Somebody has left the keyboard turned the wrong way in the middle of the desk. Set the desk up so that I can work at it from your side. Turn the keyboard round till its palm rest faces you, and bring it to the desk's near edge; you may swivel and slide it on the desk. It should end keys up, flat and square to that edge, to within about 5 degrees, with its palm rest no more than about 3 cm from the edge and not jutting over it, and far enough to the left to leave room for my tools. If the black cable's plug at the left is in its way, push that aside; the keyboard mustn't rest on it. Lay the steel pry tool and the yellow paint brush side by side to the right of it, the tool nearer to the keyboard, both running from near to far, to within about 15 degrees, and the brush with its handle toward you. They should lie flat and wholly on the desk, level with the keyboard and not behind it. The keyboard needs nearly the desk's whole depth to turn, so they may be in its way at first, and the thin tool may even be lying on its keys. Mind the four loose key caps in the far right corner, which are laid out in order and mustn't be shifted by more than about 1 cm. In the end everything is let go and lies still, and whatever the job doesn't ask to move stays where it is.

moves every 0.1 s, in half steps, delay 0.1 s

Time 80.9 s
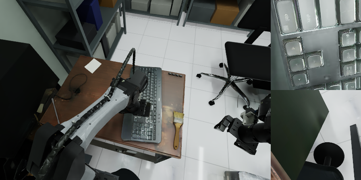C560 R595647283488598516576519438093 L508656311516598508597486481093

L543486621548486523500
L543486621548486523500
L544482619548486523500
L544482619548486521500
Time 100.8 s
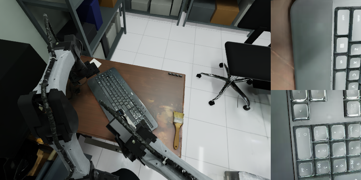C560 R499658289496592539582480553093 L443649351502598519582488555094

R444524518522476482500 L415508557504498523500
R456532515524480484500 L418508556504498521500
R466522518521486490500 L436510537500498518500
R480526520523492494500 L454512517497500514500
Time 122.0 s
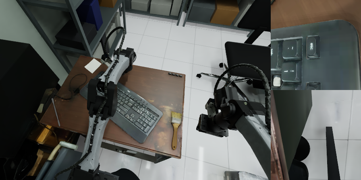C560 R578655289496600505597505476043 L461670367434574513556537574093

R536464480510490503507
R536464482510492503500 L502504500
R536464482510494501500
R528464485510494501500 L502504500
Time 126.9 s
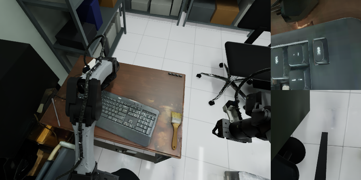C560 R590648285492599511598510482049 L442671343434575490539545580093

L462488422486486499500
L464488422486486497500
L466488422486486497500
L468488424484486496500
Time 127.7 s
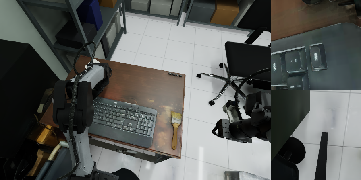C560 R590648285492599511598510482049 L436671331436575484531545584093

L492488485
L493490491500498496500
L494490497504498496500
L496490504509498495500
L495492510513498495500
L495490510511498495500
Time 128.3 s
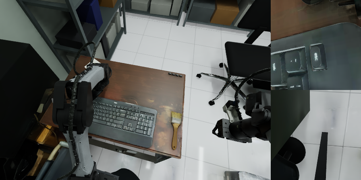C560 R590648285492599511598510482049 L436671331436575484531544584093

L495490510511498495500
L495490510511498495500
L495490510511498495500
L495490510509498495500
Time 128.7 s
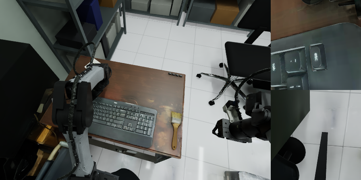C560 R590648285492599511598510482049 L436671331436575485531543585093

L497490510509498495500
L497490510508498497500
L499490508506500499500
L502488504
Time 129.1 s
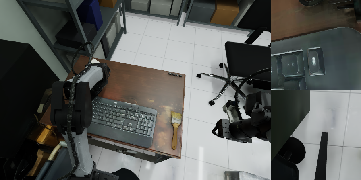C560 R590648285492599511598510482049 L435672332438577486530540586093

L500488502
L500488500
L500492500
hold
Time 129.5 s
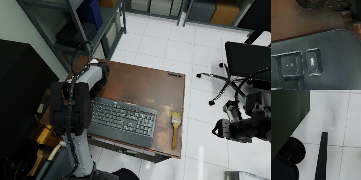C560 R590648285492599511598510482049 L435670333439578487531539587093

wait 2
L500470504
L501442508
L491416509498504496495
L479402504497510490495
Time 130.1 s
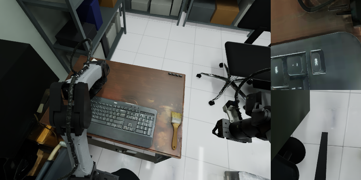C560 R590648285492599511598510482049 L435665334439578488531538587091

L460426484490516477487
L443456470485522466489
L438488463484528460484
L442510464483534456489
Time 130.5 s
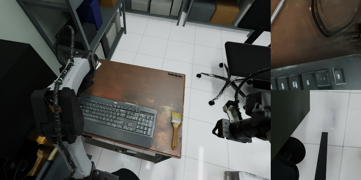C560 R590648285492599511598510482049 L428654332445583489539536585077

L449518472489538455484
L452518483493542453489
L451514487499542454483
L449512489503544454488
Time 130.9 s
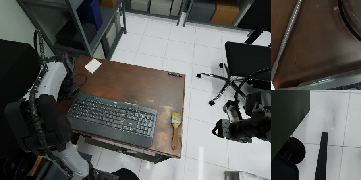C560 R590648285492599511598510482049 L416654324462592488557533575056

L449512489505544454484
L449510489507546454489
L454512493510544459484
L462514502510540463489
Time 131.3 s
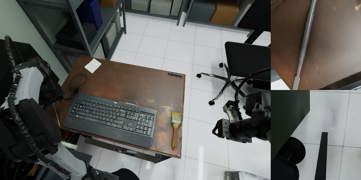C560 R590648285492599511598510482049 L406655317480598492573520565035

L471522505510536467494
L487526511507528473500
L495534512504520478495
L499534514504516484495
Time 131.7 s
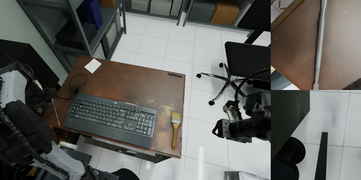C560 R590648285492599511598510482049 L400656314492600496584508554025

L496536516505510487500
L493536513505508488500
L489538513505504490500
L491540513505504490500
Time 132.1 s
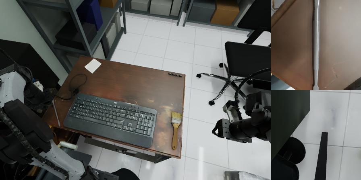C560 R590648285492599511598510482049 L399657314495600497587506550023

L493544511505504490500
L495540512503502490500
L495536512503502490500
L497530514505500492500
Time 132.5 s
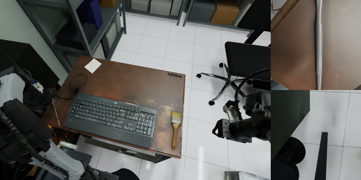C560 R590648285492599511598510482049 L398660314497600497588504548023

L496526516505500492500
L497524514505500494500
L499524514505500494500
L497520512505500494500
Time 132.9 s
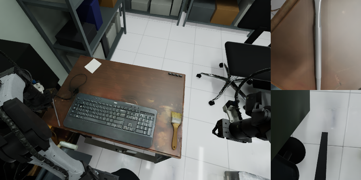C560 R590648285492599511598510482049 L398661315498600498588503548023

L499514508
L500506504
hold
hold
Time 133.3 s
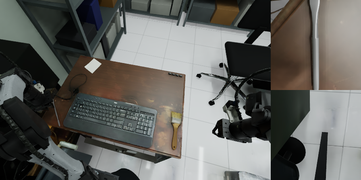C560 R590648285492599511598510482049 L398663316500600500588500548023

hold
hold
L502520498
L502540498
L500538498
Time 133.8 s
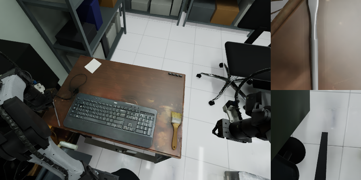C560 R590648285492599511598510482049 L398665315501600499588500548023

L498536504
L495530508
L495530506
L498524504
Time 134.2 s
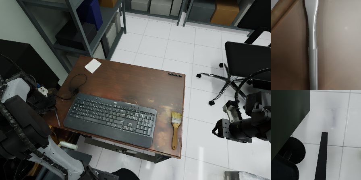C560 R590648285492599511598510482049 L399671315501600499588500548023

L495522506
L495518506
L498518504
L500520502
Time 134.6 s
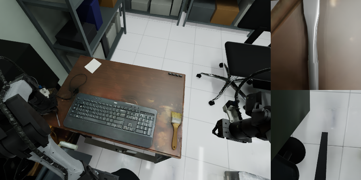C560 R590648285492599511598510482049 L398674315500600499588500548023

L500520502
L498520504
L498514502
L498508502
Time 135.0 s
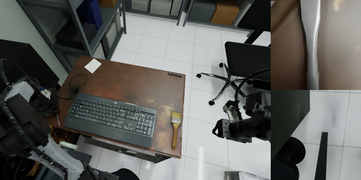C560 R590648285492599511598510482049 L398676315501600499588500548023

L498508502
L500508502
L500508502
L500508502
L500508502
L500508502
L500508502
L500508502
L500508502
L500508500
L500508500
L500506500498500500477
L500508500498500500477
L504506500498500498493
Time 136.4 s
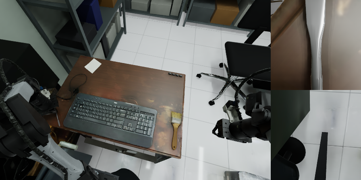C560 R590648285492599511598510482049 L397676316499600500588501548006

L504506500498500498495
L504506498498500498495
L504506500498500498495
L504484498
L504462498
L504430498
L502396498
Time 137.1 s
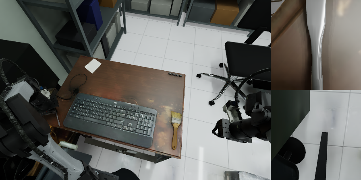C560 R590648285492599511598510482049 L398675315501600498588500548006

L500404502
L502426498
L509450491
L507454493
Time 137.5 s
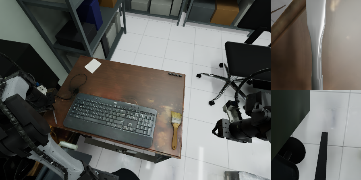C560 R590648285492599511598510482049 L398669316502600497588500548006

L502454498
L498456502505500507495
L495462506507500507495
L496478504506500505495
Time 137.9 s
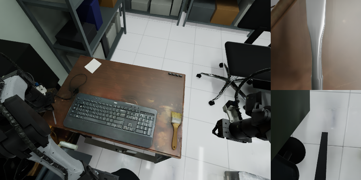C560 R590648285492599511598510482049 L398665315502600498588500548006

L496496502
L498506500
L500508500
L500508500
L498508500
L498508500
L500506500
L500506502
L500506500
L498506500
L528506497498504500495
L559504492498508500495
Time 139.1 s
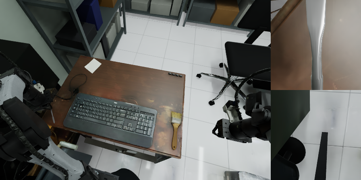C560 R590648285492599511598510482049 L398663316500600500588500548006

L584502487498512500495
L592486488502512502495
L585474493507510507495
L579476492507508507495
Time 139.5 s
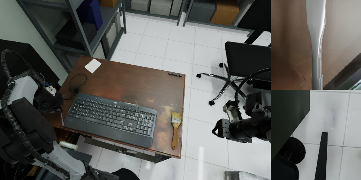C560 R590648285492599511598510482049 L413665313502600496592500540006

L581484491506508505495
L584488489504508502495
L582490487504508502495
L584488487504508502495
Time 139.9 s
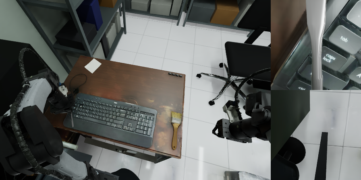C560 R590648285492599511598510482049 L427664312501600497594500533006

L584488487506508503495
L584488487506506503495
L584490485504506502495
L584490487504506502495
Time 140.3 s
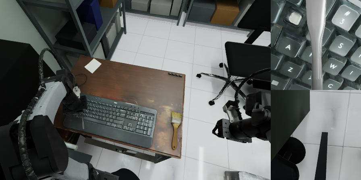C560 R590648285492599511598510482049 L441663310500600498597500525006

L584492485504506502495
L584492483504506500495
L582492483502504500495
L580492484502504500495
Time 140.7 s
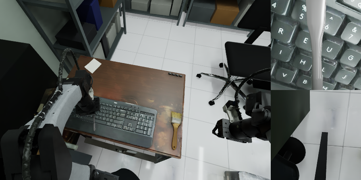C560 R590648285492599511598510482049 L456662309500600499599500517006

L582492483502504500495
L583492479502504500495
L583492479502504500495
L583492479502504500495
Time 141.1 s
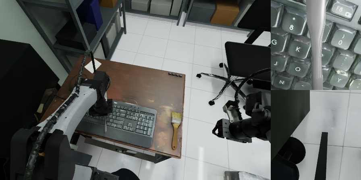C560 R590648285492599511598510482049 L469662307500600499599501510006

L583494481502504500495
L580492482502504500495
L582492487502502500495
L583492493502502500495
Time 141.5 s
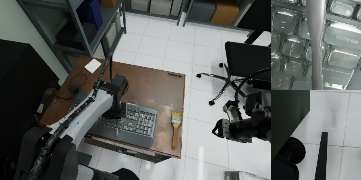C560 R590648285492599511598510482049 L485661304500600500600500502006

L583494493500504500495
L582494489500504502495
L582494489498504502495
L582494487498504502495
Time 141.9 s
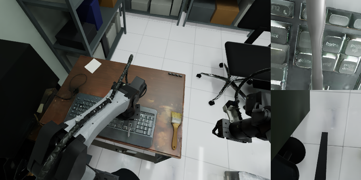C560 R590648285492599511598510482049 L500661303500600501600500496006

L580496486498504502495
L578496482498506502495
L578496482498506502495
L580496482498506504495
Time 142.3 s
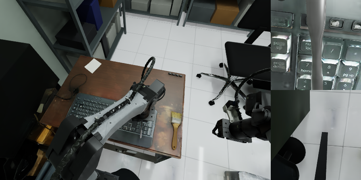C560 R590648285492599511598510482049 L513661301501600501599499490006

L580496484498506504495
L578496484498506504495
L574502482498508504495
L572508482498508504495
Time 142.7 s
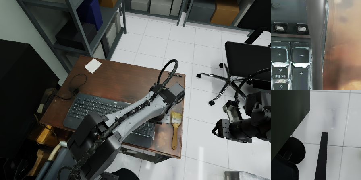C560 R590648285492599511598510482049 L530660299502600501598499482006

L564512483495506506495
L540538486495504506495
L515560492497500506495
L499566494
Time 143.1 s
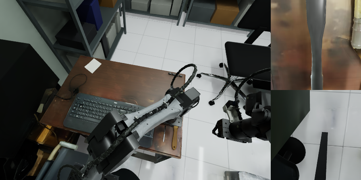C560 R590648285492599511598510482049 L539665297501600500597499477006

L496562498
L500554500
L500546502
L498532502
